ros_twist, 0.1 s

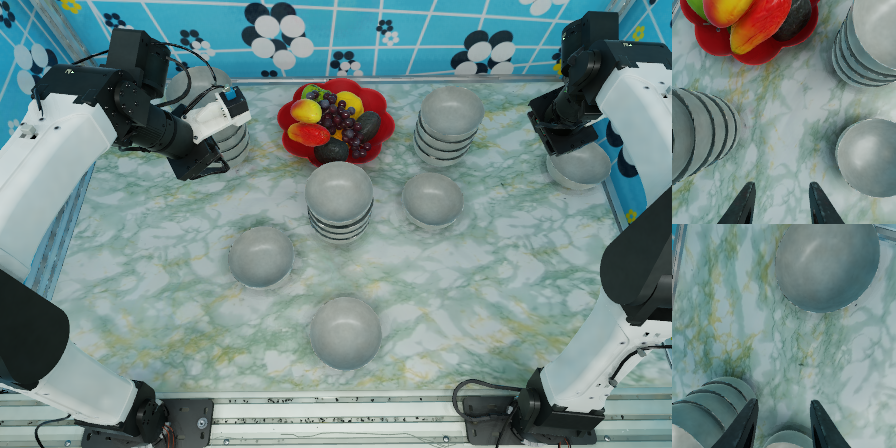R 449 -377 152, 31 -20 -93, -91 -35 -23, 37. L 393 195 182, 30 -34 -89, -86 -50 -9, 37. Camera 4 -2 711, 45 0 -89, -1 -100 -1

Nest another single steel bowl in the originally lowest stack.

right_twist: {linear: {x: -0.074, y: -0.218, z: -0.151}, angular: {x: -0.26, y: -0.01, z: -0.94}}
right_gripper: {position: 0.038}
left_twist: {linear: {x: -0.092, y: -0.022, z: -0.200}, angular: {x: -0.35, y: 0.62, z: 0.04}}
left_gripper: {position: 0.038}
